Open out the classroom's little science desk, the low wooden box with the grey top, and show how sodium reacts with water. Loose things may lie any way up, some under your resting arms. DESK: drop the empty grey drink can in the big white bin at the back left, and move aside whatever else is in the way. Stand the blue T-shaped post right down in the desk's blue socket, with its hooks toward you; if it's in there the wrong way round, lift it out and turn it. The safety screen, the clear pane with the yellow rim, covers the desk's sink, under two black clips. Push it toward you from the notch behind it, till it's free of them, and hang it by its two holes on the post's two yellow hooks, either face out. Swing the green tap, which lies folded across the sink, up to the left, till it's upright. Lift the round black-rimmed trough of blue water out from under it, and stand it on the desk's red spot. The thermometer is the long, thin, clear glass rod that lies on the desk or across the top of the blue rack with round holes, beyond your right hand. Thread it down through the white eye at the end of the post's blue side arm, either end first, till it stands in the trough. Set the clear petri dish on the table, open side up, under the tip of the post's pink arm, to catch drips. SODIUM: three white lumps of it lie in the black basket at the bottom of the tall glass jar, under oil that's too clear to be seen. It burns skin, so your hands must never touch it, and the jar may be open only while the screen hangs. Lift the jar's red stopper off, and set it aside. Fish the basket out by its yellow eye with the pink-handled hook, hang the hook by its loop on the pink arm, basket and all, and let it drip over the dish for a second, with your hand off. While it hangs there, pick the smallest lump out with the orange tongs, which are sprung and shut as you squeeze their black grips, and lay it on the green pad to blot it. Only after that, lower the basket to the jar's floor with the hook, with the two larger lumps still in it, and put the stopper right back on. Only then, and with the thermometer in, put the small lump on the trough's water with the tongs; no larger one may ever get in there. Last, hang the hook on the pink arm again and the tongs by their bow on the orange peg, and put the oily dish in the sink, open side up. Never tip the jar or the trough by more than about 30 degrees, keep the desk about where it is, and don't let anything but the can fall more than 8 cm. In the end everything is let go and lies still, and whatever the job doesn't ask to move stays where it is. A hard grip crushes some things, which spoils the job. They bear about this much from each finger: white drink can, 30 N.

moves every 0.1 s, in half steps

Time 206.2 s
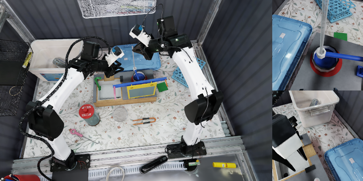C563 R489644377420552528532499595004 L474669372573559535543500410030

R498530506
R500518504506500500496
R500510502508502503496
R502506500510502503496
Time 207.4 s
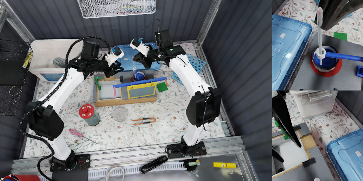C563 R489661378420554527532501595004 L474669372573559535543500410030

R502492496506502500496
R502496496
R502502494
R502504496
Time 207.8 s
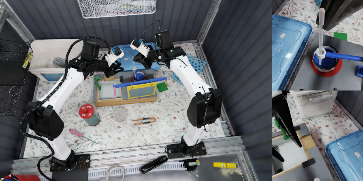C563 R490662378420553528532499595004 L474669372573559535543500410030

R502504496
R502504498
R502504498
R502504498
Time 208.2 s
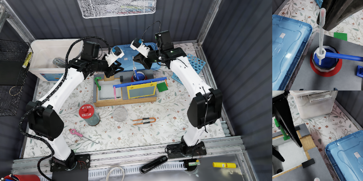C563 R490662378420552528532498595004 L474669372573559535543500410030

R502504498
R502504498
R502504498
R502504498
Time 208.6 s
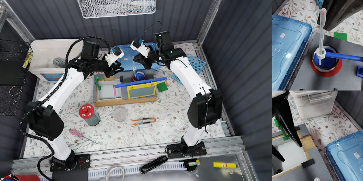C563 R490662378420552529532498595004 L474669372573559535543500410030

R502504498496502498526
R502504498496502498526
R502502498496502498519
hold
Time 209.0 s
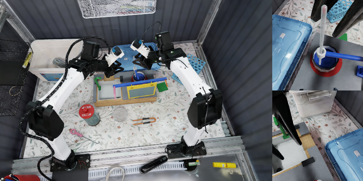C563 R490662378421554529533499594029 L474669372573559535543500410030

hold
R498494500
R496494502
R496492502
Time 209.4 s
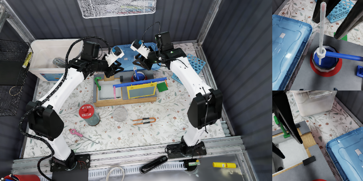C563 R490663377421554528533500594029 L474669372573559535543500410030

R498492504
R500492504
R500492504
R500496504
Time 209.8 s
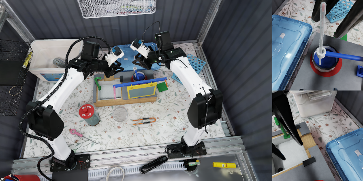C563 R490662377421554529533499594029 L474669372573559535543500410030

hold
hold
hold
R521488494502498500500 L480498480504504496520
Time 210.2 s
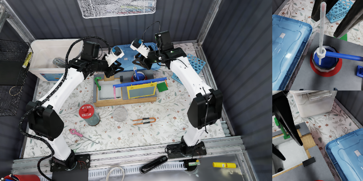C563 R490662377421554529533499594029 L474669372573559535543500410035

R539474485 L459496463509508493520
R536466475508500503500 L442500443507506493511
R529456466516502505500 L430496442509504493500
R514452455521502508500 L432496442506502495500
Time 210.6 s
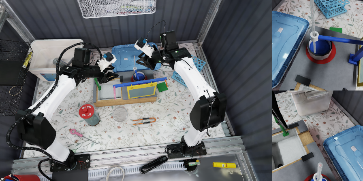C563 R495659375421553531536498593029 L465670364575556535543499410050

R505464464519500508500 L453502456504504496500
R493478467519502508500 L456510454502502500500
R483492464517504507500 L450518446
R478500454519506508500 L439524433496500504500
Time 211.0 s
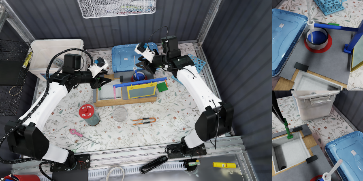C563 R494657368420549535536493593029 L457669357575555537544500410050

R483488466519508508500 L448518444
R484482469523510508500 L453520438494500504500
R485482467523512508500 L453528430490500505500
R482494452523512508500 L444536419485498509500
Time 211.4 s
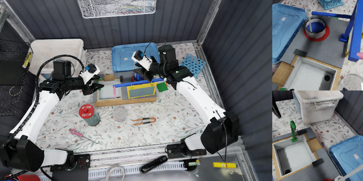C563 R490658360419545539537487592029 L448669349573556539546502411050

R487490465519510508500 L453530432485500507500
R487488465521512510500 L456530428485500509500
R485488461523514510500 L454536422483498509500
R480498444525512510500 L449538410481496511500
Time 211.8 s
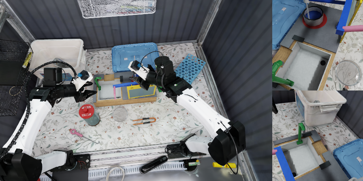C563 R486659351419540543539481590029 L441670340570559540549502413050

R487488461523512510500 L460532425483498509500
R492488473521514512500 L462532425483500509500
R492492477521518510500 L460540421479500510500
R489504465519516510500 L453544408477498510500
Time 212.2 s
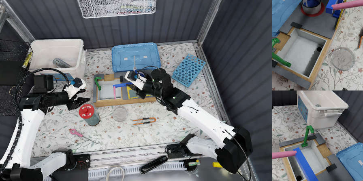C563 R483660342419536547541475588029 L433670330566563541551503414050

R492498473517514509500 L465538417479500508500
R497498484517518509500 L465536415479500508500
R497500488517522509500 L463538411479502508500
R495508482517522509500 L457538406477500508500
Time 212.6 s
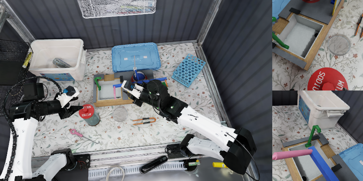C563 R480664335421533551543471585029 L426670321561567543554504416050

R496516480517526509500 L456532420481496507500
R495520482517530509500 L459526436486490503500
R492522479515534507500 L475524456486494499500
R490524479513536507500 L495524467486500497500
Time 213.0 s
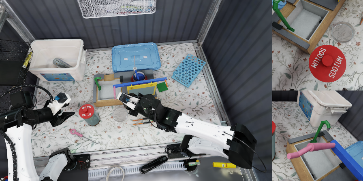C563 R476670327425532558548466581030 L418671314555569547560507420050

R482526478510536503500 L510524475484506495500
R476534474506536498500 L512524479485506493500
R491518491506532500500 L510524481485504493500
R487508489506530502500 L509522483485502493500
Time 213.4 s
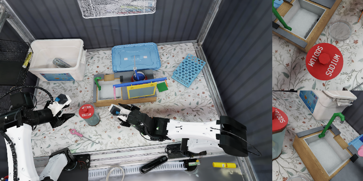C563 R470679320432536564551461576030 L418672313555570545559505419050

R477496484506530504500 L509518485487502493500
R466496475504526502500 L507512491490502495500
R459500467502524500500 L504506494
R462506469502526496500 L502502498
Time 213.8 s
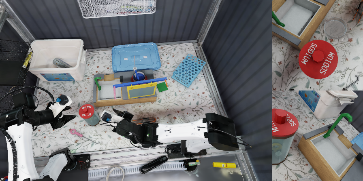C563 R462680313437537569555459573030 L419674311557571541558500419050

R461514463502526494500
R480512478502522494500
R482514478502520494500
R482510478502520494500
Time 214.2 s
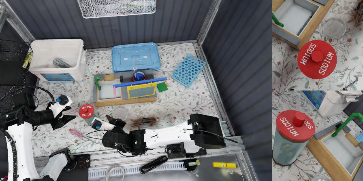C563 R455683306442540571557457570030 L419674311558571540558499419050

R470510470502516494500
R478512474503514492500
R489510487504512494500
R493504493504512496500
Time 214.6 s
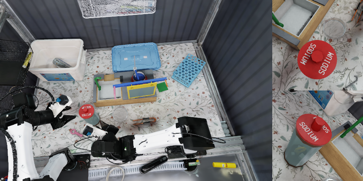C563 R449684300444542572557456570030 L419674311558571540558499419050

R493500493506510498500
R493498493506508498500
R496498496506508498500
R498498500506508498500
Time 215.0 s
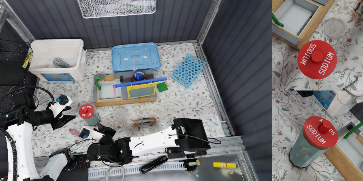C563 R446685298445542572557456570030 L419674311558571540558499419050

R496498500506508500500
R496500498506506500500
R498500500506506500500
R502498502506506500500
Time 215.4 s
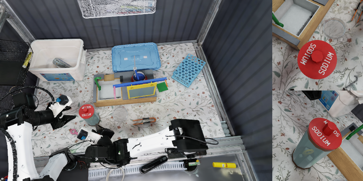C563 R444685296445543572556456570030 L419674311558571540558499419050

R504496506506508500500
R505494506506508500500
R507496507506508500500
R509498507506508498500
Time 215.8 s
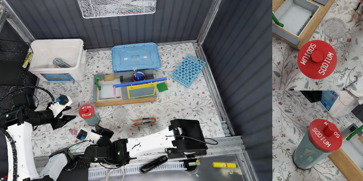C563 R443685296445542572557456570030 L419674311558571540558499419050

R509500507506508498500
R507500507506506498500
R504500504
R502498502
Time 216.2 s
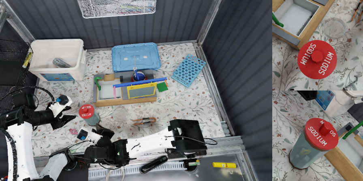C563 R444685297447541574558454567030 L419674311558571540558499419050

hold
hold
hold
hold
L506510521504496500500
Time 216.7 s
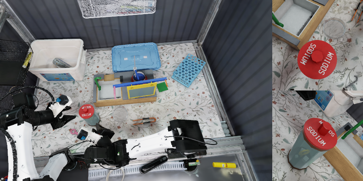C563 R445684297447540575559454566030 L419674312557571541558499419050

L511520539506490500500
L521532540504492500500
L521538534502490500500
L514536529502490504500
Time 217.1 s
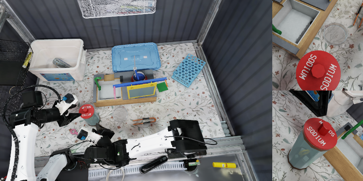C563 R445684297447540575559454566030 L424678315560569541557500418050

L510534525500490504500
L506530525502490506500
L506530525502490506500
L504530524502490506500
